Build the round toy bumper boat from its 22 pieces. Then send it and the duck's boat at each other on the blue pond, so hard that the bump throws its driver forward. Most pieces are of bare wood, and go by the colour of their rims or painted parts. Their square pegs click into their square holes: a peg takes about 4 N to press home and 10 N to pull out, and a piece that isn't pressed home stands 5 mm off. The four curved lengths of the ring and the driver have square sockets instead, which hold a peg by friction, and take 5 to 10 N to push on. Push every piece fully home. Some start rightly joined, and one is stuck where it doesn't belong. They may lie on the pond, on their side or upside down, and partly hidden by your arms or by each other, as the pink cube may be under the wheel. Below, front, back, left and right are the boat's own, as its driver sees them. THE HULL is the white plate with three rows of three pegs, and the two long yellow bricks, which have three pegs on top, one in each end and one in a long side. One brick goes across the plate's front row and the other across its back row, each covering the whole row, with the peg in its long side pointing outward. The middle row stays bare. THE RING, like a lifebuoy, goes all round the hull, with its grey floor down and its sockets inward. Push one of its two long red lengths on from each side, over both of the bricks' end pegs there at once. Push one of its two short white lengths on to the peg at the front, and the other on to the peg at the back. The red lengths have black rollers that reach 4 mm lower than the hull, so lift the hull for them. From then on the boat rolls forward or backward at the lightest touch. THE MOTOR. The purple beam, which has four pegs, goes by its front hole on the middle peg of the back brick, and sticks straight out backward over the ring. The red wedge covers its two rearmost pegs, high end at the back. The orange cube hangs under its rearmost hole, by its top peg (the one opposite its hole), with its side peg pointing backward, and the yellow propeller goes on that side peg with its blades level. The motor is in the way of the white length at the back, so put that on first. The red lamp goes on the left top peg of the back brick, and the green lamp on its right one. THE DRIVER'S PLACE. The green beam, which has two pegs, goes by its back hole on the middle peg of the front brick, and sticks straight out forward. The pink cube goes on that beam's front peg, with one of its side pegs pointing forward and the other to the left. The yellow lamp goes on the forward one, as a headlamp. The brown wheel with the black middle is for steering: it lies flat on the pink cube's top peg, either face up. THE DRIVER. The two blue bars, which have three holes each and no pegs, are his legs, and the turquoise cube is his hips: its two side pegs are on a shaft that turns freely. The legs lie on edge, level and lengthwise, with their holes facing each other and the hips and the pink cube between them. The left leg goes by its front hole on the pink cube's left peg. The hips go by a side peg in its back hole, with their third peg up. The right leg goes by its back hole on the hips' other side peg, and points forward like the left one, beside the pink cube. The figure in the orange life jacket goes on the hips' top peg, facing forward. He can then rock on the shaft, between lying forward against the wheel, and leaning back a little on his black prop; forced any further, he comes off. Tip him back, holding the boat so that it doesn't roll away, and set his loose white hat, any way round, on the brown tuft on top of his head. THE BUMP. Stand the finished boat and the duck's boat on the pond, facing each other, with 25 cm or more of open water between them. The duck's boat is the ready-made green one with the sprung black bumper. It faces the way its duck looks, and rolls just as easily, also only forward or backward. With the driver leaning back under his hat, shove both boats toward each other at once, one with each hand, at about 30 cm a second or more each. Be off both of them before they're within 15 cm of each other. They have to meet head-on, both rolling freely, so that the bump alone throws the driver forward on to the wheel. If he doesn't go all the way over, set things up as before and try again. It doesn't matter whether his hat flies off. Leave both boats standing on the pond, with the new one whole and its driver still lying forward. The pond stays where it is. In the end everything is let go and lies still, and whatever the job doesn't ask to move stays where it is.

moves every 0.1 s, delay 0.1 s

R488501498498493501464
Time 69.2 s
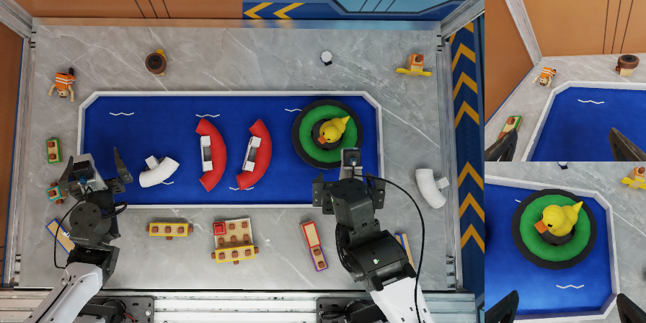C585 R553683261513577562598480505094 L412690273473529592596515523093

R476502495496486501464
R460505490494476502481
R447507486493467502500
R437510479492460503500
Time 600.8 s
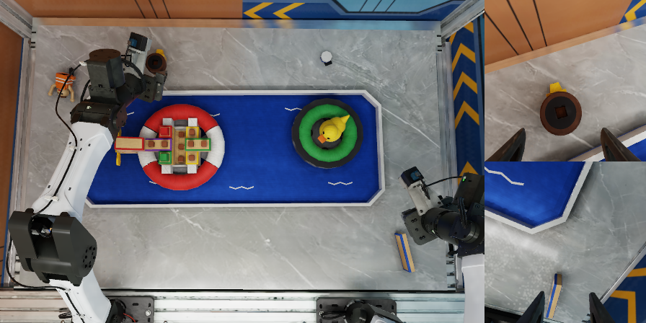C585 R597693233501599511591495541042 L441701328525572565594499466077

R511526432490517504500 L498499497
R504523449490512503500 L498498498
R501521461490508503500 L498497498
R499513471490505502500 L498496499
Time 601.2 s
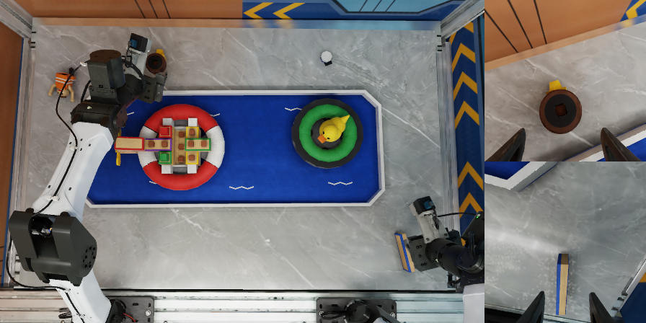C585 R600701221499599511596498529042 L441702327524572565594499466077

R498506474489504501500 L499496499
R498502475488504501500 L499496499
R497502473487504501500 L498496499
R497502472487504501500 L499496499
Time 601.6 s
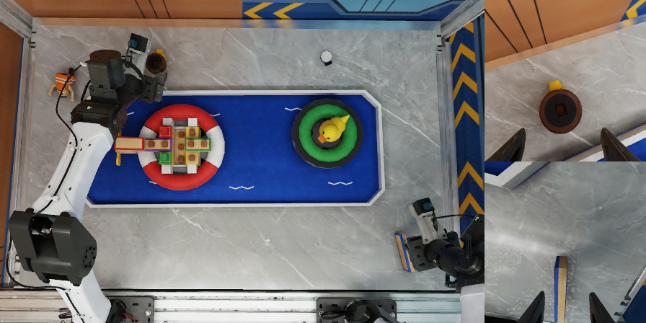C585 R600702222499599512596497528042 L441702327524572565594499466077

R496502472487504502500 L499496499
R496502471487504502500 L499496499
R496502471487504502500 L499496499
R496502472487504502500 L498496499
R496502472487504502500 L499496499
R496502472487504502500 L499495500
R496502472487504502500 L499495500
R496502472487504502500 L499495500
R496502472487504502500 L499495500
R496502473487504502500 L499495500
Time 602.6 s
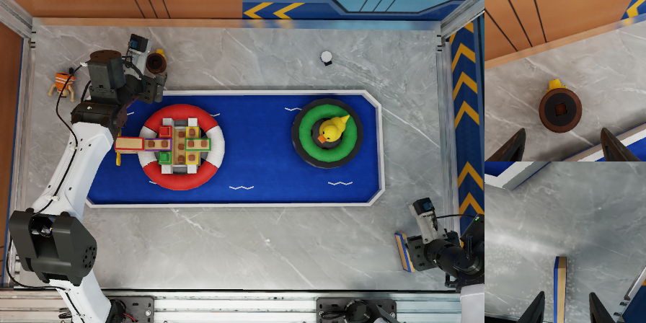C585 R601702221499599512596497528042 L441702327524573564594499466077

R495502475488503502500 L499494500
R494501480490502502500 L499494500
R494501483492502502500 L499495500
R494501485492502502500 L499495500
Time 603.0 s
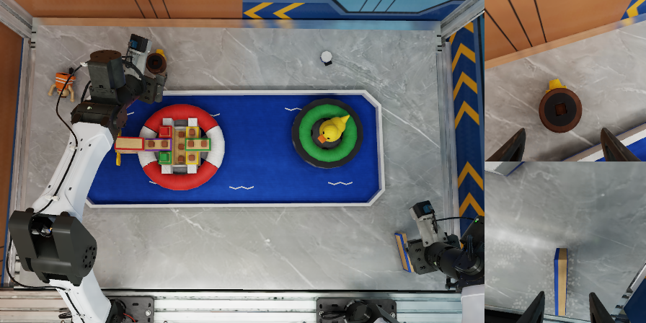C585 R601703219500600508596498527042 L441702327524573564594499466077

R494501485493502502500 L499495500
R494501485493502502500 L499495500
R494501486493502503500 L499494500
R494501486493501503500 L499494501
R494501486493501503500 L499494501
R494501486493501503500 L499494501
R494501486493501503500 L499494501
R494501486493501503500 L499494501
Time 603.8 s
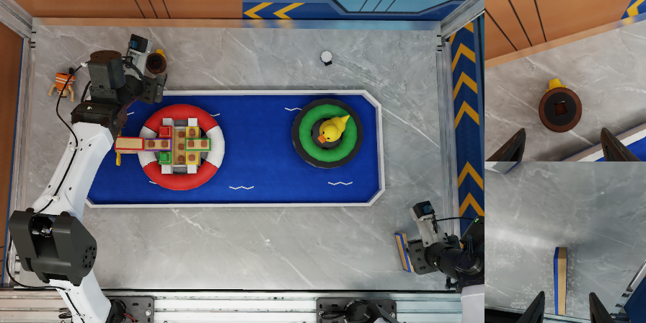C585 R601703219500600507596498527042 L441703327524573564594499466077

R495500488494501502500 L499494501
R496500491496501501500 L499494501
R498500495 L499494501
R499499497 L499496501
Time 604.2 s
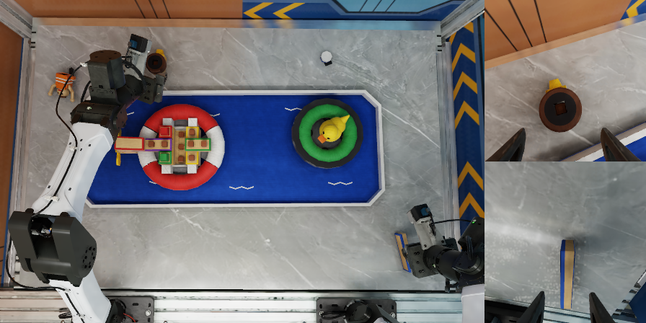C585 R600703216499600502596501527042 L441702327524573564594499466077

R499499498 L499498501
R499499498
R499499498
R499499498
R501510496498502500500 L502505508501499499500
R502518493497504500500 L503510514
R502520493497504500500 L503510515
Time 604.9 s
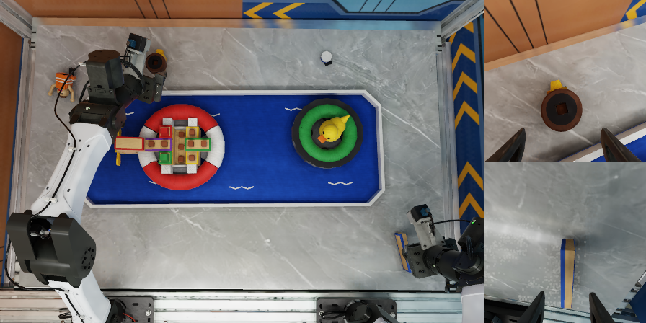C585 R600704215498600501597502526042 L440700328524571566594499467077

R502520496 L505519515
R503517501 L506532511497499500500
R503517502 L507538510496499500500
R503514502 L507535509496500500500
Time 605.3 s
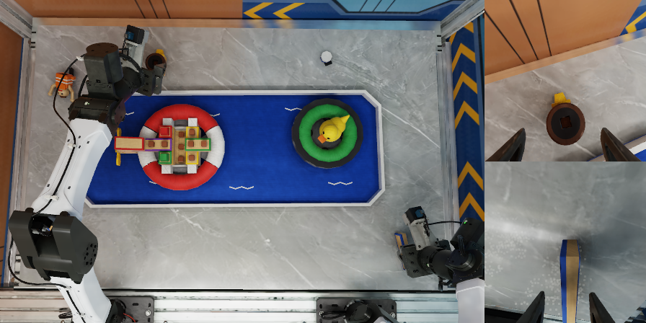C585 R600710213497600498597503524042 L440700331524570567595499468077

R503512502 L506530508497500501500
R502511502 L507526507
R501511501 L507527506497501501500
R501510500 L508529505496501500500
